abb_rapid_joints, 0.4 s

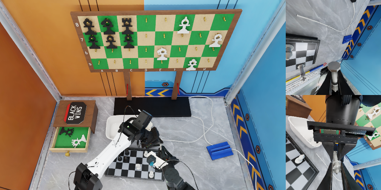R joints 45 74 30 31 31 -39, 325 -97 202, 96 23 -19, 29 -64 71, 19. L joints -38 126 123 -57 33 -63, 362 -91 189, -2 -67 -74, 29 -71 64, 14. Camera 4 -18 1129, 57 1 -82, 1 -100 -1
T_ROB_R: MoveAbsJ [44.5,73.6,30.1,31.1,31.3,-39.3], vmax, fine, tool0;
T_ROB_R: g_MoveTo 19.3;
T_ROB_L: MoveAbsJ [-37.9,125.7,122.7,-57.4,33.0,-62.5], vmax, fine, tool0;
T_ROB_L: g_MoveTo 13.9;

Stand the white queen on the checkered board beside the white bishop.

T_ROB_R: MoveAbsJ [44.6,73.8,29.9,31.4,30.9,-39.1], vmax, fine, tool0;
T_ROB_R: g_MoveTo 14.5;
T_ROB_L: MoveAbsJ [-37.9,125.6,122.4,-57.0,32.9,-62.5], vmax, fine, tool0;
T_ROB_L: g_MoveTo 30.0;
